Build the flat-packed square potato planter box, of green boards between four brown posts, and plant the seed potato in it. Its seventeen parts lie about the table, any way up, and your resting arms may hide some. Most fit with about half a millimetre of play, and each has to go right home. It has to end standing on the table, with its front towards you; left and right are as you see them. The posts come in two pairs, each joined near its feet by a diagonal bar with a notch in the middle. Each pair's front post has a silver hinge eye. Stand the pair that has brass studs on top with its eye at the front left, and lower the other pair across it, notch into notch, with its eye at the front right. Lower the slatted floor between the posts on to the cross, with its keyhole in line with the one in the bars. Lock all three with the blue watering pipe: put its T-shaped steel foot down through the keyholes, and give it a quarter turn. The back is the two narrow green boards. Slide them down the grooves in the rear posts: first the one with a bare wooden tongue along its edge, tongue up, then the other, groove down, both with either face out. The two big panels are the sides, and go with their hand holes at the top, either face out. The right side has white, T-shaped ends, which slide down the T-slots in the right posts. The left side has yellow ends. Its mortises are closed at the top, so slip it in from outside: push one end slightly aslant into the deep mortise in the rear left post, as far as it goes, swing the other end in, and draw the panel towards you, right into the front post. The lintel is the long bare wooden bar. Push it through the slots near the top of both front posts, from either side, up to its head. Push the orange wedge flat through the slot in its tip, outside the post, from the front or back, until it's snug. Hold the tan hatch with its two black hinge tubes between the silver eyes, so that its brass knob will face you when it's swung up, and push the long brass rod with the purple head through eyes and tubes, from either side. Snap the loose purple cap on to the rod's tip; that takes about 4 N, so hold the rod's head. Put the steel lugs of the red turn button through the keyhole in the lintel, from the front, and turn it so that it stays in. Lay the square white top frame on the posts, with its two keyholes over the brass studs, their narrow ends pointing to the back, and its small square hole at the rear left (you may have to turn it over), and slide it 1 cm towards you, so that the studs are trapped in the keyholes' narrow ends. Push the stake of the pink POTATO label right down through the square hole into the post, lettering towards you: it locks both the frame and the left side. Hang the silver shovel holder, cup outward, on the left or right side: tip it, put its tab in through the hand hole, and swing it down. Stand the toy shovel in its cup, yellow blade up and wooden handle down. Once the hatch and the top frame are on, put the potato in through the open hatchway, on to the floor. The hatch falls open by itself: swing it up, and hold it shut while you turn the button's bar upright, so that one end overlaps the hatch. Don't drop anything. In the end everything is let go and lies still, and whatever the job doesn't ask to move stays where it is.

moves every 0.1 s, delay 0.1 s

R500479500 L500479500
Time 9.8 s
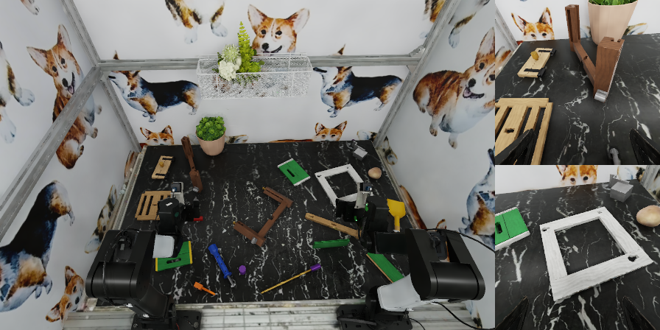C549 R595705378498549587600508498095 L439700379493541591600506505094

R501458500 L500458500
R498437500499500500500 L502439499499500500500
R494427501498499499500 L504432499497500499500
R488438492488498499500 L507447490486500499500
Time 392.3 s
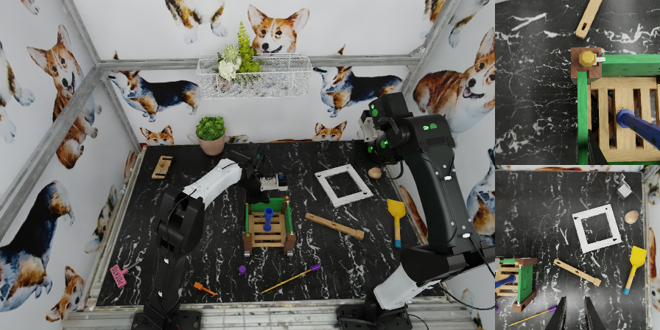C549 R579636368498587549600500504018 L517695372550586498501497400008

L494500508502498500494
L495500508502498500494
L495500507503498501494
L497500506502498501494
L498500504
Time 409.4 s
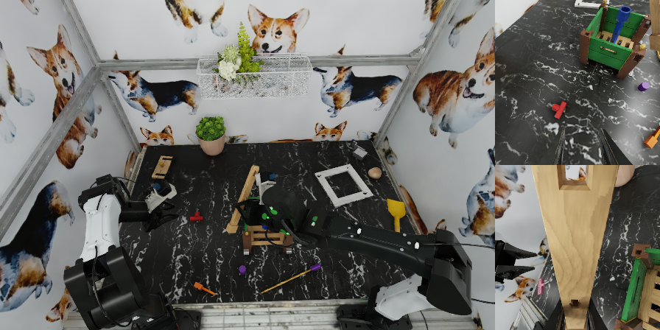C549 R492662348431545557569564534021 L444672349569562536547500412034

R457491519508514523490
R457488521508514524490
R455484523509513526490
R465480518508510523490
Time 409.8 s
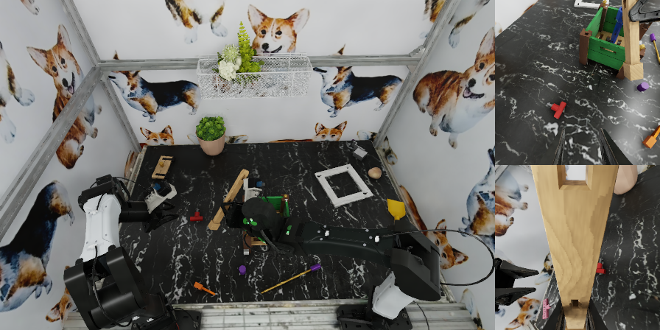C549 R480667351434535566566569529021 L444672349569562536547499412034

R473481517507508520490
R479483517506507517490
R478486517506505516490
R480494515505504513490
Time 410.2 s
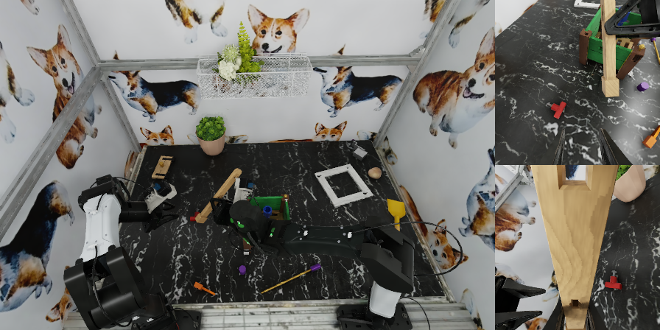C549 R473667356435526572560575528021 L444672349569562536547499412034

R483496512504503511490
R486494512504503511490
R488491511504503511490
R488491511504503511490
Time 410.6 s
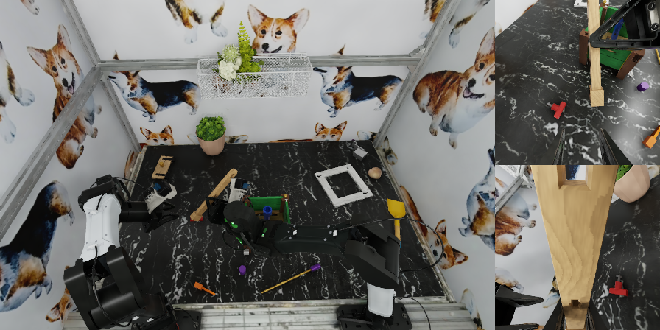C549 R469670358436523573559576527021 L444672349569562536547499412034

R488493510503502510490
R488495510503502510490
R490495508503502509490
R492494507503502509490
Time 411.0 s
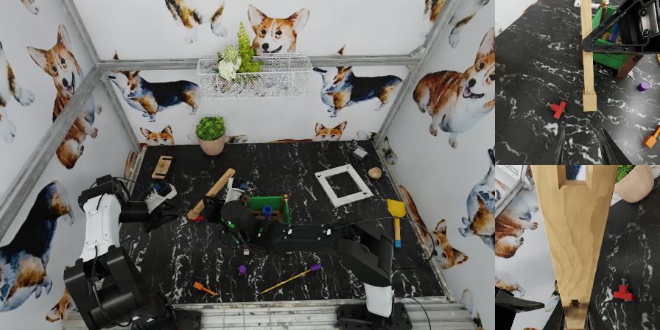C549 R467670359436521574557577527021 L444672349569562536547499412034

R494492506503502508490
R495490505503502508490
R495491505503502508490
R495492505503501508490
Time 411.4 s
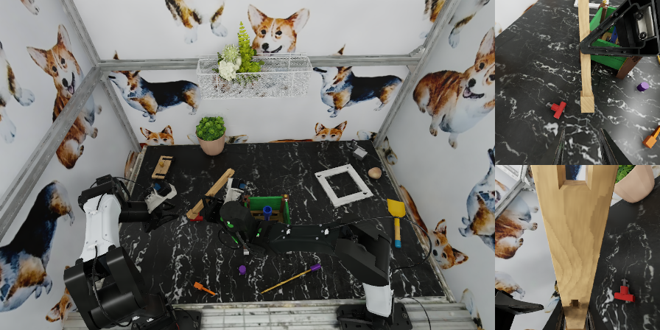C549 R466670360436521574557578527021 L444672349569562536547499412034

R495492504503501507490
R496492503502501506490
R498490502502500505490
R499491501502500504490
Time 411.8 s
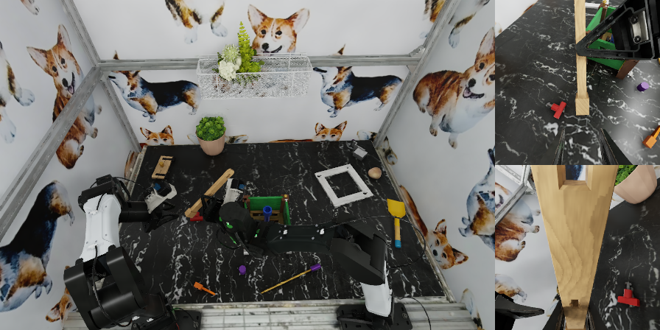C549 R465670360436518575554579528021 L444672349569562536547499412034

R500495500
hold
hold
R501503500
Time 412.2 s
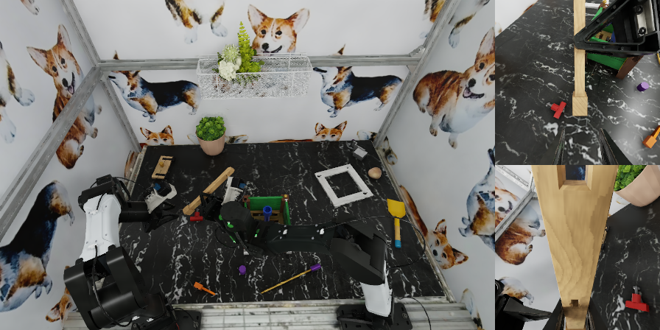C549 R465668361436514575551581529021 L444672349569562536547499412034

R501503500
R501503500
R501503500
R501503499
R500503499
R501503499
R500503499
R500503499 L506504503
R500503499 L512509507501501501500
R501503499 L516513509
R500502499 L518515509501500501500
R500502499 L511509507
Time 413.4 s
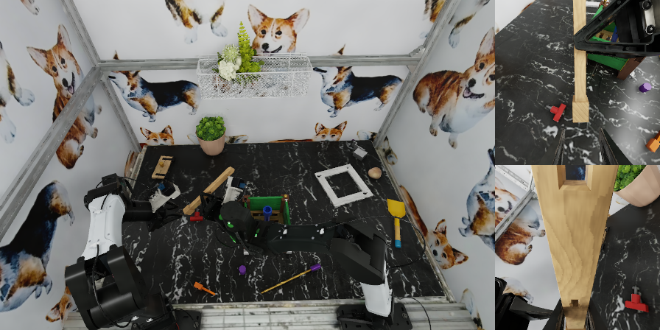C549 R465668361436514575552581529021 L447675350569563535546499411034

L508506507503498502500
L508504507503499501500
L510506505
L510506505
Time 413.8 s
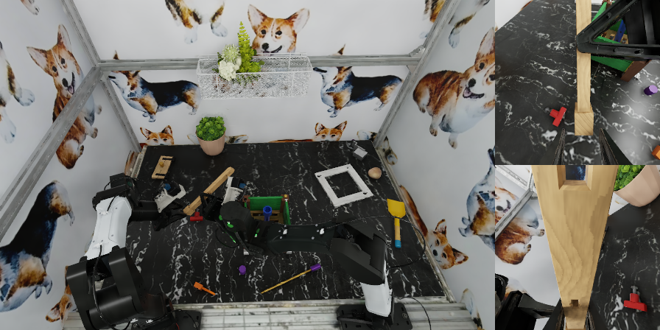C549 R465668361436515575552580529021 L449677352569563536547500411034

L508505504
L508505504
L509506504
L509506503
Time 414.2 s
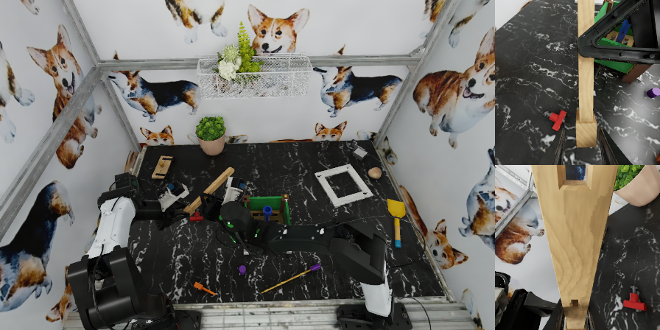C549 R465668361436515575552580529021 L451679354569563536547500412034

L507504502
L505502501
L504501500
L504500500
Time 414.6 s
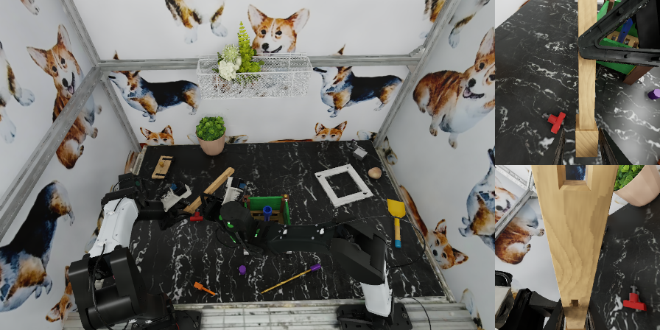C549 R465668361436515575552580529021 L452680354569563536547499412034

L504500499
L505500499
L504500499
L502499500
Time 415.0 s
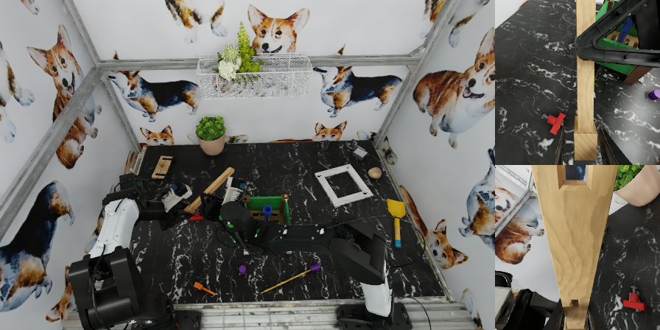C549 R465668361436515575552580529021 L453680354569563536547500412034

hold
hold
hold
hold
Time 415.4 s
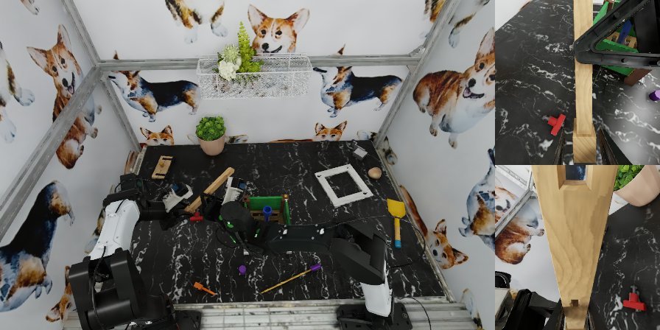C549 R465668361436515575552580529021 L453680354568563537547501412034

L500500499500500500466
L500501499500500500466
L500501500500500501484
L499500500501500501484
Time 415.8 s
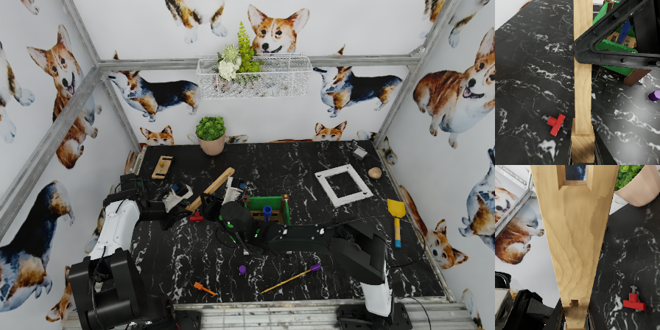C549 R465669361436515575552580529021 L453680354569563537547500412018

L499500500501500501484
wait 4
R501499501500500500514
R501499501500500500513
R504499495500500500511
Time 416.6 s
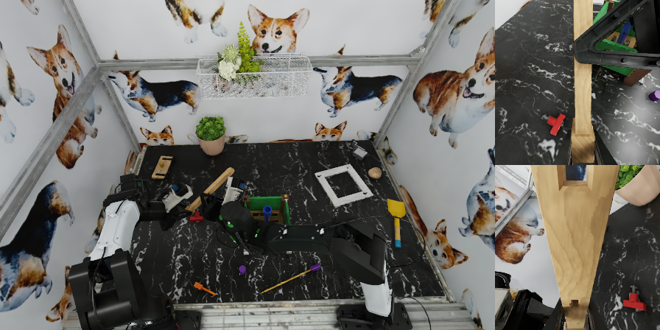C549 R465669361436515575552580529027 L453680354568563537547501412018

R507498488
R511496486
R511490485 L502499500
R510489487 L502498501
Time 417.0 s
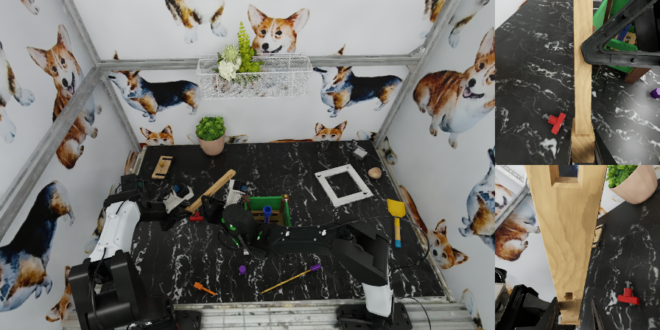C549 R467670359436517575554579529032 L453681354567564537546502411018

R509490489 L502498501
R508490490 L502498501
R508489490 L501498501
R507488490500501503500 L501498501
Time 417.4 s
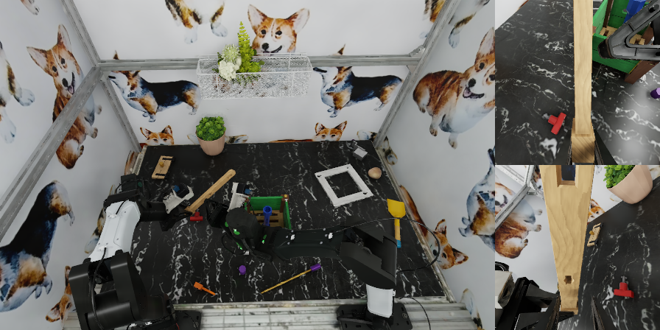C549 R470670356436517575555579528032 L453681354567564537546502411018

R507487491500501504500 L501498501
R505488493500501504500
R503491496500501503500
R502492497500501503500
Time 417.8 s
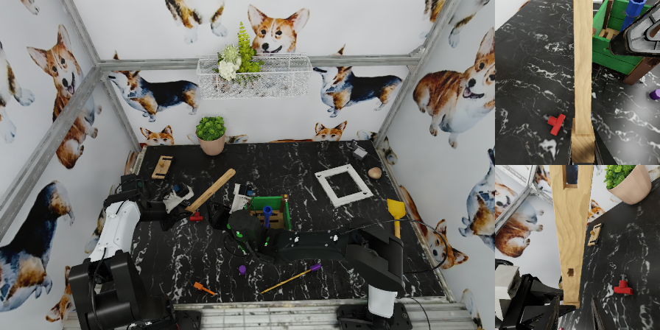C549 R471669354436517575554579529032 L453680354568563537546502411018

R501493497500500503500
R501492497500500503500
R501493497
R501493498
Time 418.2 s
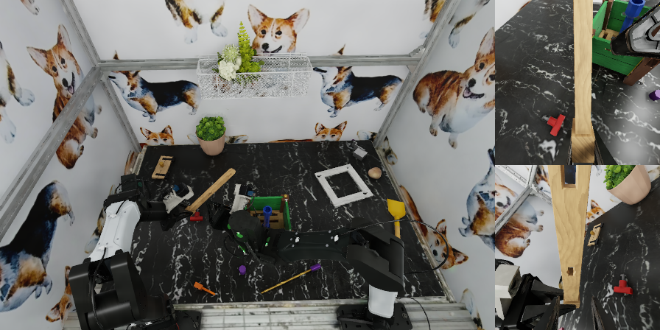C549 R471668354436517575554579528032 L453680354568563537546501411018

R500495499
hold
hold
hold
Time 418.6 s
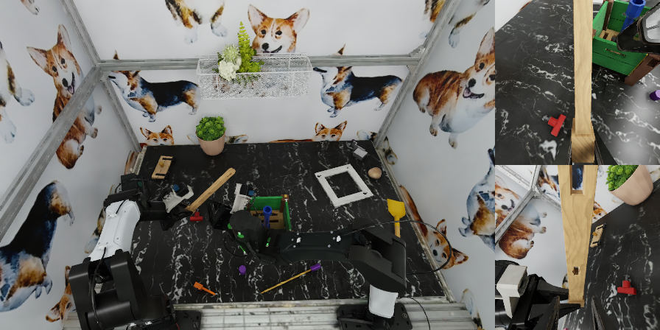C549 R471667353436515575552580528032 L453680354568563537546502411018

R506487499502499499488
R513474499503497497488
R518462498505496496493
R514471499504496495500
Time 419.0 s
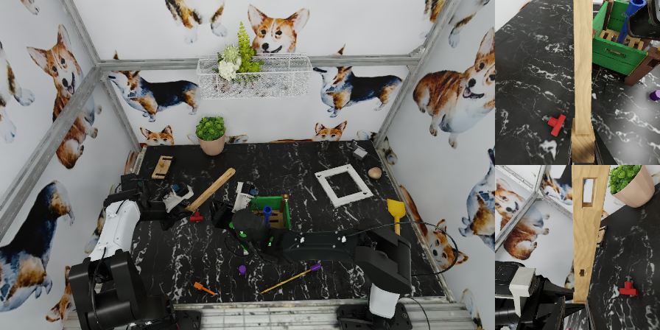C549 R473661352435513575551581530021 L453680354568563537546502411018

R522488497506493491494 L490498492499502506490
R529505496507490486494 L480496485497504511490
R533512494508488483500 L474496481497505515490
R535508493511486485495 L473500477494507518490
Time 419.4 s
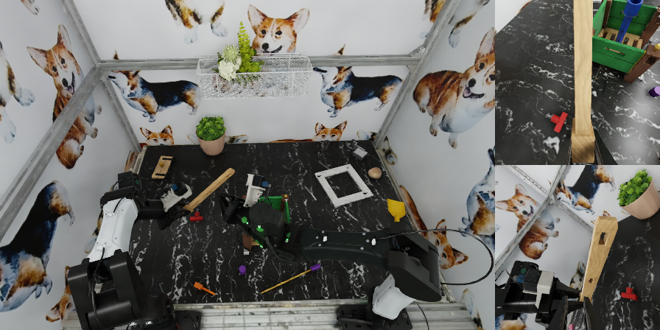C549 R482653351432510572551577537016 L451677354566565537545505411018

R534508490513484486495 L478504472492509519490
R530513489512485486500 L482505473491510518490
R528515489512484487500 L484508474491510518490
R528514488513483488500 L485510474491511519490
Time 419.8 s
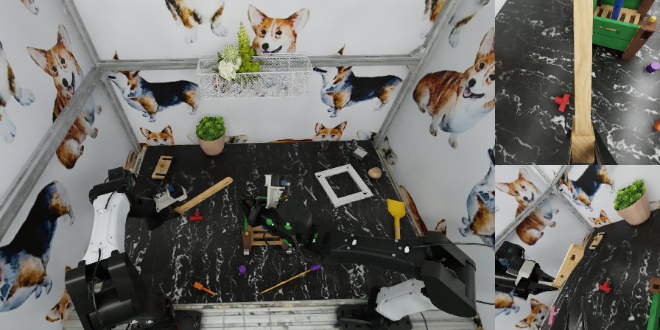C549 R496655350426512566555567550012 L445675350558576530537509408018

R528515488513484489500 L487511476491511518490
R529516488513483489500 L489515477491512518490
R528517486514482490500 L490520477490513518490
R527518487513483490500 L491522478490512517490
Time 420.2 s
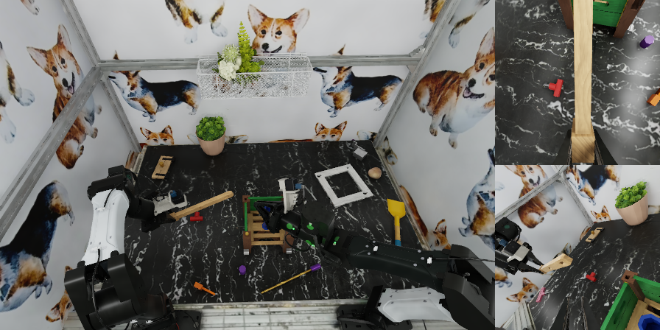C549 R508660348419513558554556563012 L442677345548585522527509404018

R527520485514482490495 L490529478490512517490
R526521484514481489495 L490536476490513517490
R527522484513481489500 L491541476490513517490
R527524483513481489496 L496538480492511515490
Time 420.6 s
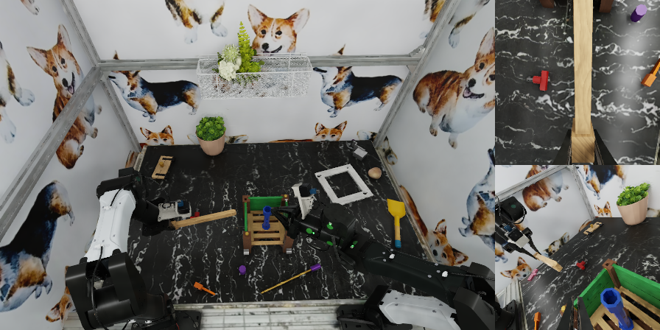C549 R519666346415515550551543574004 L442684341538592510514505401018

R527528482512480489500 L500533486494509513490
R526533481511480488500 L503529489495507511490
R526536481510480488500 L500521491497504509490
R526536479510479488500 L496514493497501507490
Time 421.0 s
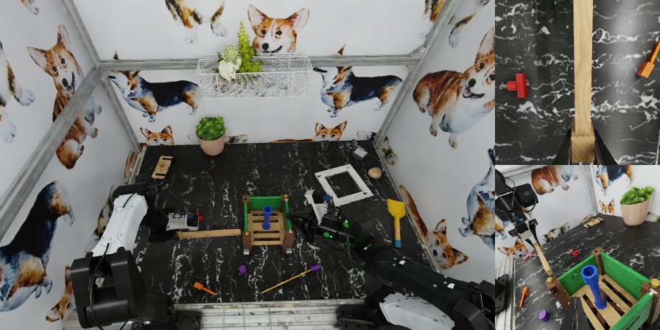C549 R531673345411516542545529585000 L444692337531595502503501400018

R526537479509479488500 L493509494498499505490
R525539479509479489500 L494507494498499505490
R524541478509479490500 L494506492497500504490
R524546477507479490500 L495506491497500504490
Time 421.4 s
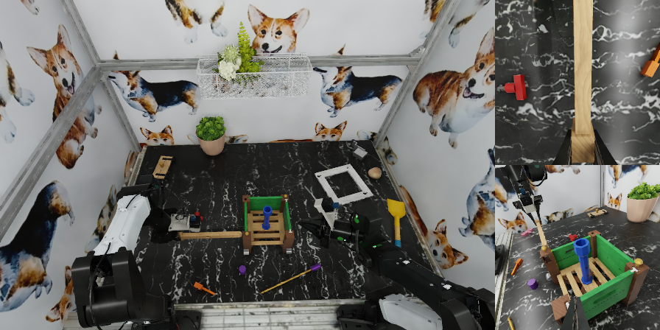C549 R541681343408522533536513592000 L444694338528596502502502400018

R515535479504483493500 L495505492497500503490
R508536480503483495500 L497503494
R502535483504484496500 L499500497
R503538487504486496500 L500499498
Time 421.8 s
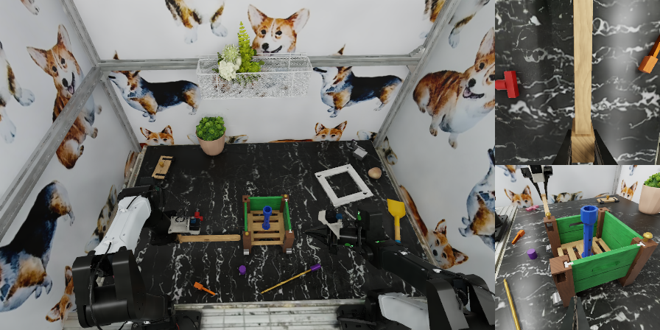C549 R546692340407529523525504597000 L443695336526597500502499400018

R503526490503489498500 L501499498
R498514492503492501500 L500499498
R493507493501494503500 L501499498
R490504495499495503500 L501499498
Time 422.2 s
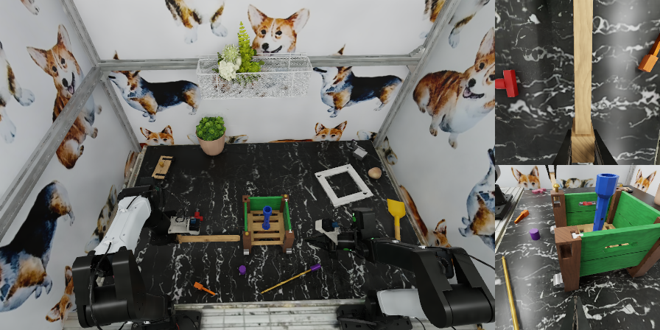C549 R547701339407533518518498598000 L443695336525597500502499400018

R490505494497496503500
R491505496495497503500
R492507496494499502500
R491508497494499502500
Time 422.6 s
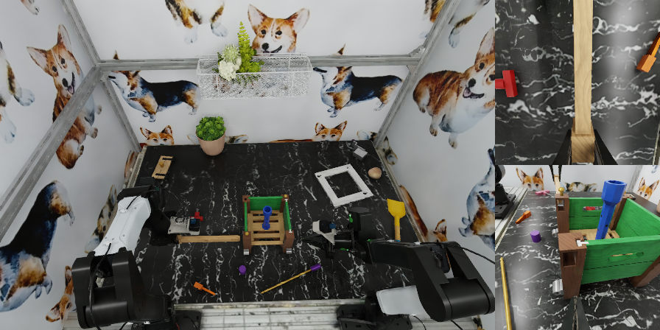C549 R544701339406531516515494599000 L443695336525597500502499400018

R491508497494500501500
R492508498494500501500
R492508499494500501500
R494508499494500501500
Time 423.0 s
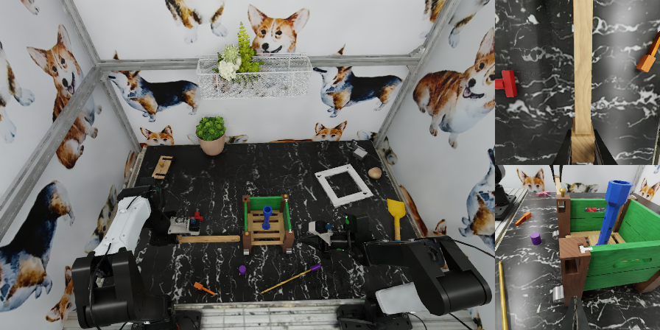C549 R541702339406530515514494599000 L443695336525597499502499400018

R494509498494500501500
R494509498494500500500
R494509497494500500500
R497508497494500500500
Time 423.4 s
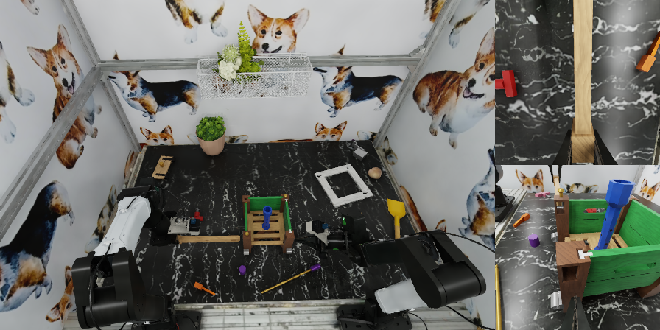C549 R539702339406530516515495599000 L443695336525597499502499400018

R499508497494500500500
R500508496494499500500
R500509495494499500500
R500509495494499500500
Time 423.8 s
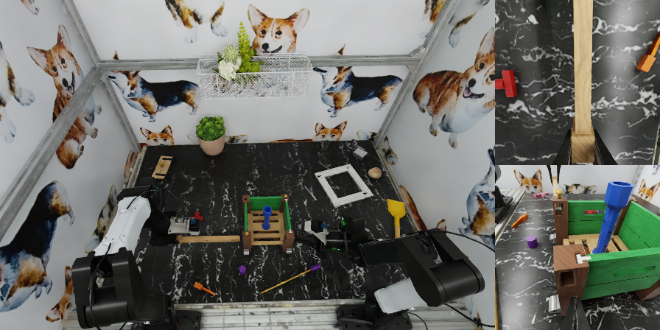C549 R539702340406530516515494599000 L443695336525597499502499400018

R500507495494499500500
R500503496496499500500
R500501497
R500501497
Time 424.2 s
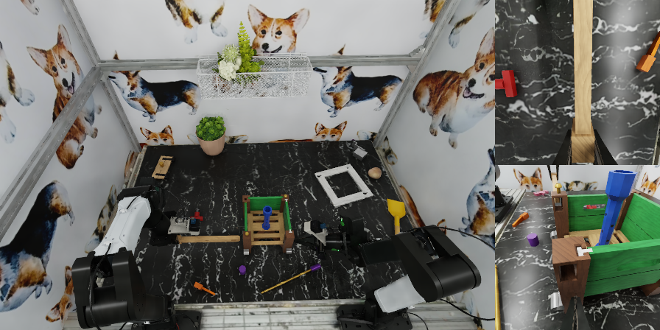C549 R539704339406531516516498599000 L443695336525597499502499400018

R500500497
R500500498
hold
hold
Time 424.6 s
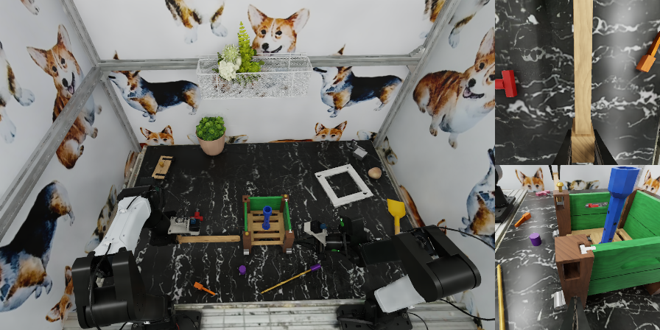C549 R539704338406531514515500599000 L443695336525597499502499400018

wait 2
R500498502
R500498502
R500498502 L503500501
R500498502 L506500501
R500498502 L506500502
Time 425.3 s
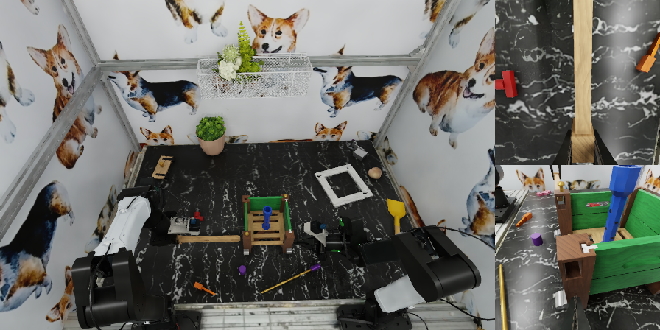C549 R539705338406531514515501599000 L443695336526597499502499400018

R500498502 L504500502
R499498501 L501500502
R499499501 L500500502
R500499501 L500500502
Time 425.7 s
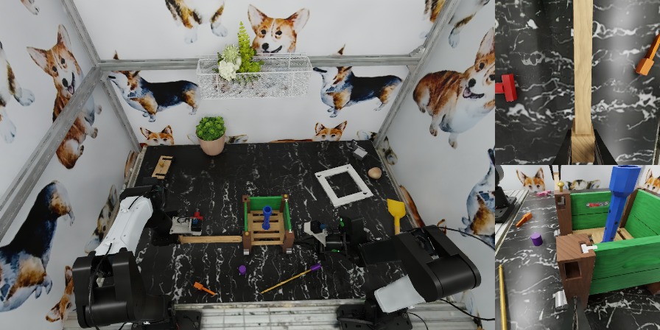C549 R539705338406531514515501599000 L444695336526597499501498400018

hold
L500500502
hold
hold
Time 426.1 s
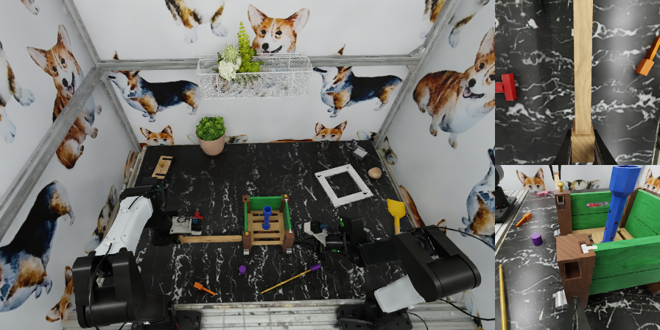C549 R539705338406531514515501599000 L444695336526597499502498400018

hold
hold
hold
hold
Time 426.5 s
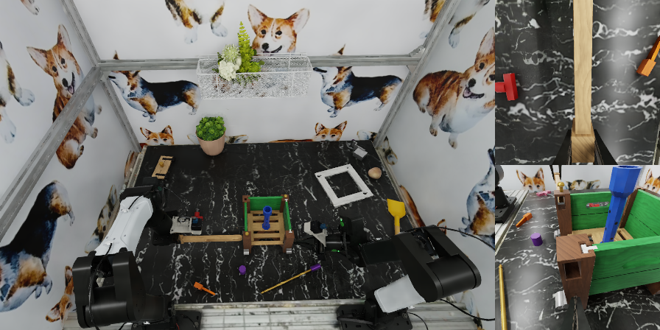C549 R539704338406531514515501599000 L444695336526597500502499400018

hold
L502500500
L505500500
L507500500
L507500500
L508499500
L508499500
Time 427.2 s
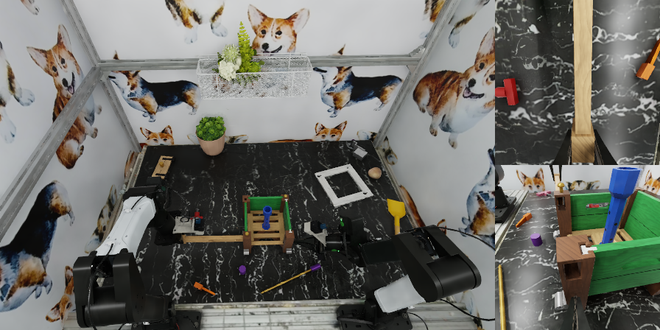C549 R539704338406531514515500599000 L447695336526597499501499400018

L506499500
L503500500
hold
hold
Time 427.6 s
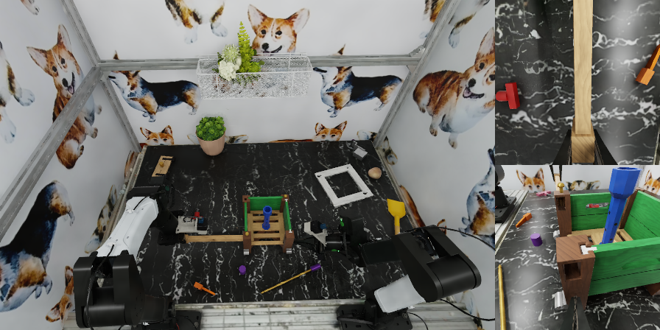C549 R539704338406531514515500599000 L449695336525597500502499400018

hold
L504500500500499500509
L507500500
L510500500
L511500500
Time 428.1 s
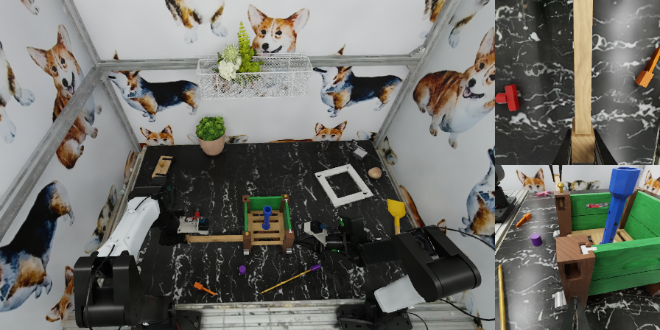C549 R539704338406531514515500599000 L450695336525597499502499400018

L511500501
L511500501
L510500501
L510500501
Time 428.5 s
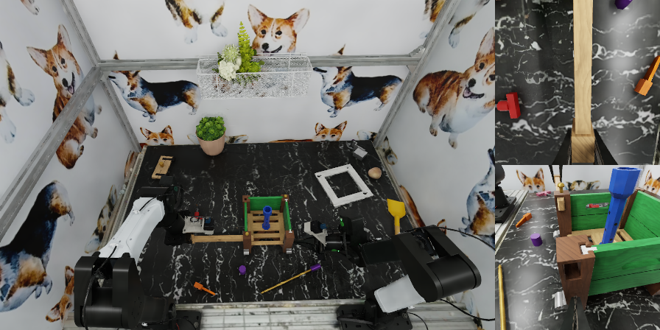C549 R539704338406531514515500599000 L454695336525597500502499400018

L510500501
L511500501
L511500501
L511500501
